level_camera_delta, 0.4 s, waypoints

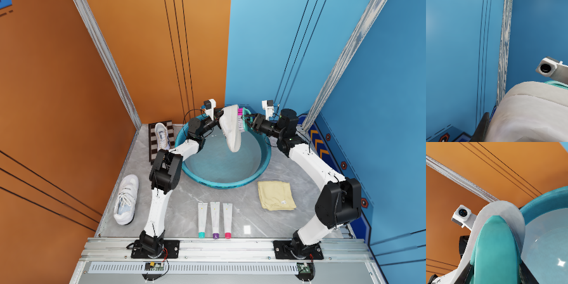R 144 541 582, -80 10 59, 39 83 41, 45. L 74 549 659, 82 -40 41, 42 -7 -91, 15. Camera 882, 0 77 64, 100 0 0

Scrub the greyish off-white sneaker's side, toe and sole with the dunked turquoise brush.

R489509432499501502490 L500500500500500500485
